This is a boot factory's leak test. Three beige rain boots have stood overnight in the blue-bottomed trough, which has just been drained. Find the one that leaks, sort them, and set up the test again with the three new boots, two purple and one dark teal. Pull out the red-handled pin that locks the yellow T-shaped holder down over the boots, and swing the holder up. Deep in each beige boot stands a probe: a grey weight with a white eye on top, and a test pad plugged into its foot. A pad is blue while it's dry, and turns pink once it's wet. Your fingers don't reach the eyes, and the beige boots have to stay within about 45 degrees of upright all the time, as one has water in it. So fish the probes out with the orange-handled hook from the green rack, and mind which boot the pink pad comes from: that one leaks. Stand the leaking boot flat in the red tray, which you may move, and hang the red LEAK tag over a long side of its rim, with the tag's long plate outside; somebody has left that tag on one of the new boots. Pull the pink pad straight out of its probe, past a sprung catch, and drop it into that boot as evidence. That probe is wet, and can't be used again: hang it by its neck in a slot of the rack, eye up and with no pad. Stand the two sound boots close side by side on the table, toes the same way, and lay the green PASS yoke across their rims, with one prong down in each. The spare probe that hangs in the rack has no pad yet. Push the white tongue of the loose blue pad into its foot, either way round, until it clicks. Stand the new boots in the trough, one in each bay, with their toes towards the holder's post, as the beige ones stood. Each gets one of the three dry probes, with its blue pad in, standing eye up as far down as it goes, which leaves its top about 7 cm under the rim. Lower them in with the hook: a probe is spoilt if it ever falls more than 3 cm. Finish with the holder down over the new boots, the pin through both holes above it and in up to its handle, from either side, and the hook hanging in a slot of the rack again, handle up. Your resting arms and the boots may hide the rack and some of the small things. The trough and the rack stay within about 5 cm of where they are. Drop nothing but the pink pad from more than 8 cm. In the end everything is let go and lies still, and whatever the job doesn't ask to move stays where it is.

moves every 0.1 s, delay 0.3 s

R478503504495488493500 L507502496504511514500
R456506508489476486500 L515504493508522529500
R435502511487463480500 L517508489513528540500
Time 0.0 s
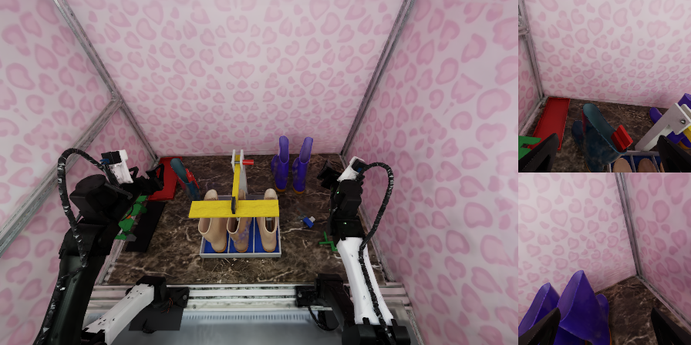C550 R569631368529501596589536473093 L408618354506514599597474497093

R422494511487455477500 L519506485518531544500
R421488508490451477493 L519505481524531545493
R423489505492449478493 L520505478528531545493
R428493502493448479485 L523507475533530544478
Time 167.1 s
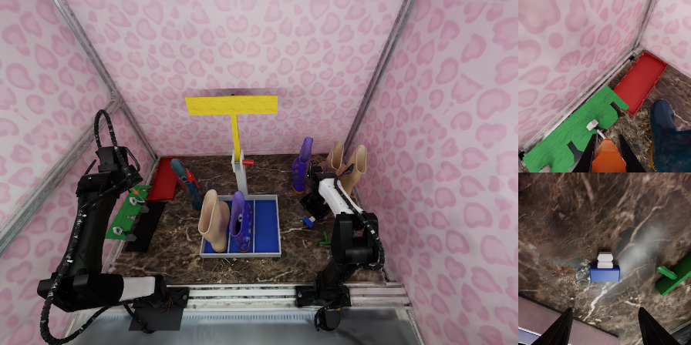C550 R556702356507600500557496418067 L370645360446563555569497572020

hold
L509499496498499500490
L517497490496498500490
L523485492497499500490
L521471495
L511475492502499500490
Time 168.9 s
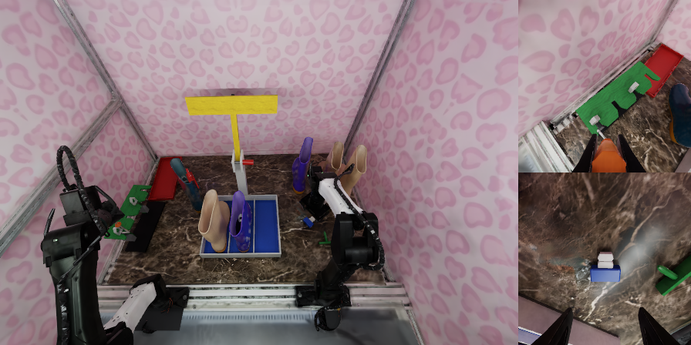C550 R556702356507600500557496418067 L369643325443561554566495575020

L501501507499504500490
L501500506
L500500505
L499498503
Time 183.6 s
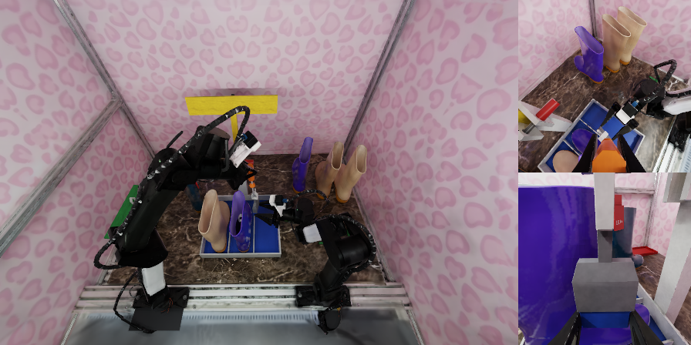C550 R491675349403493522522507597056 L492619350565558549562495422020

hold
R500498501 L500498500
R500498501 L500498500
R512498495501498500500 L500498500
R524498490501496501500 L500498500
R533499490501498500500
R535501491500499500500 L500498500
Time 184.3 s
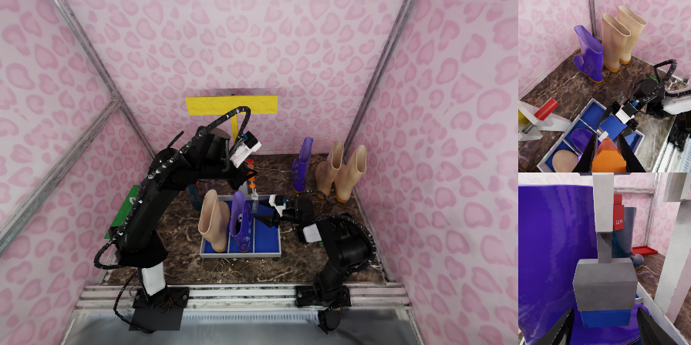C550 R491675349403493522522507597064 L492619350565558548562495422020

R521499490 L500498500
R509500491500497501500
R500500491500496501500
R498500492500497501500
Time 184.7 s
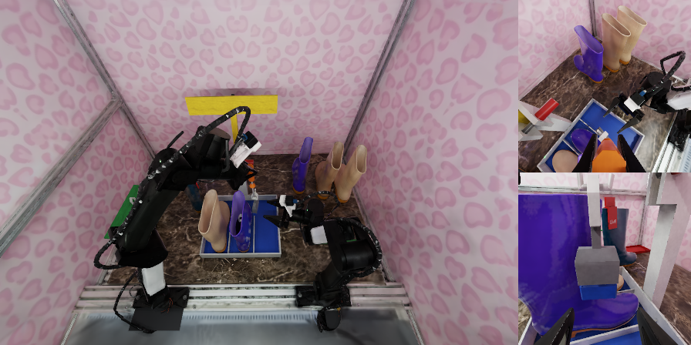C550 R501674349403493525525506597064 L492619350565558549562495422020

R499502494499497500500
R499503494498497500500
R499502495
R499502497
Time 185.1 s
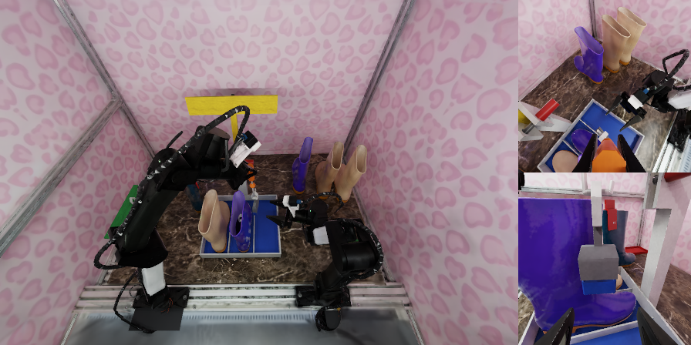C550 R504674349403492525525505597064 L492618350566558549562495422020

R499502498
hold
hold
hold
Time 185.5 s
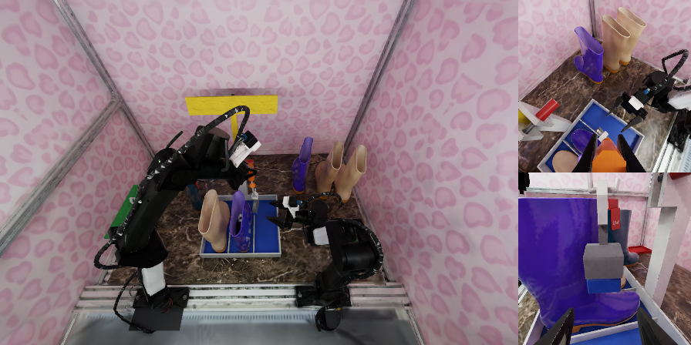C550 R503674347403493523523506597064 L492618350566558549562495422020

hold
R515501509494511499500 L498477499506501492490
R530502518488522499500 L496454498512501484490
R542493532484536498500 L487434492516501477490
R547484544483547497500 L478414484519501472490
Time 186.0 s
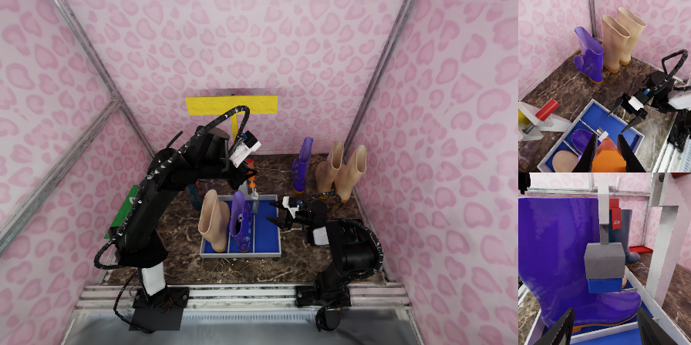C550 R503674347403493523522507597064 L492618350566557549562495422020

R543475546479550497500 L468411480520503471490
R541473546475551499500 L464417481518505473490
R539468549472551497507 L455445490512506481490
R537469547469550494507 L451467497507508488490
